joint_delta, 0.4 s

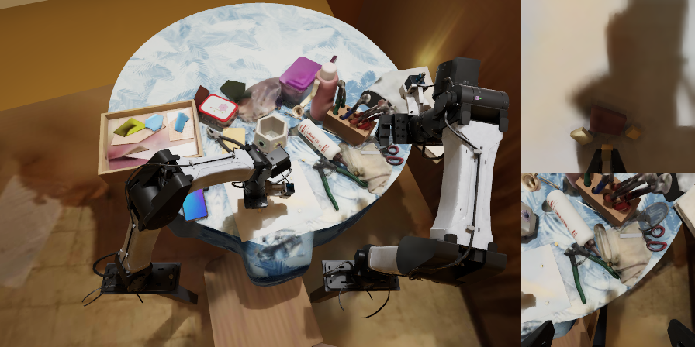R joints -13 78 97 -84 -7 -12, 274 -356 301, 44 2 -90, 0 -100 -2, 95. L joints -55 120 87 -58 0 30, 220 -9 25, 0 2 -100, -100 -8 0, 9. Camera -127 -16 857, 48 -1 -88, -1 -100 1

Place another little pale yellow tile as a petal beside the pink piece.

L498506492514501498491
